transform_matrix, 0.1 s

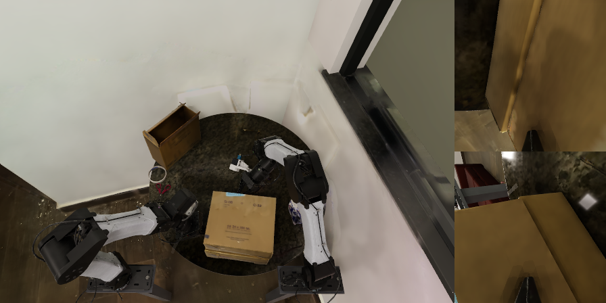R 291 -82 146, -50 61 -62, 34 -52 -78, 0. L 147 47 148, -5 -59 -80, 18 -80 58, 0. Camera -116 -15 1114, 53 -2 -85, 0 -100 2
right matrix: 0.801 0.336 -0.496 0.291 0.597 -0.523 0.608 -0.082 -0.056 -0.783 -0.619 0.146; gripper: 0.000
left matrix: 0.983 0.180 -0.045 0.147 0.118 -0.795 -0.595 0.047 -0.143 0.579 -0.802 0.148; gripper: 0.000

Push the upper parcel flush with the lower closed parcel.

right matrix: 0.803 0.335 -0.493 0.287 0.594 -0.525 0.610 -0.080 -0.055 -0.782 -0.621 0.146
left matrix: 0.982 0.186 -0.035 0.143 0.131 -0.801 -0.584 0.048 -0.137 0.568 -0.811 0.148
